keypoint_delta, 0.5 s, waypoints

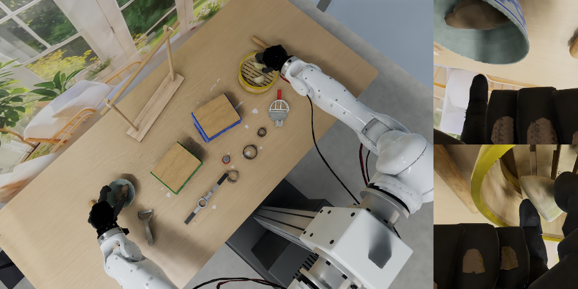R 202 1077 556, -47 88 -11, 32 6 -94, 22, tips -4 -136 176, 1 -178 181, 3 -140 115, 13 -136 104, 23 -130 90. L -359 1040 20, 36 63 69, -92 11 38, 40, tips -35 126 185, -33 188 186, -9 137 114, 2 136 103, 13 133 91. Camera 1130, 1 98 20, 100 -1 0

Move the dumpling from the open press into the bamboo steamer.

R499505499503500493500500506t499501500i500500500 L500500501496500501504499497t500500500i500500500
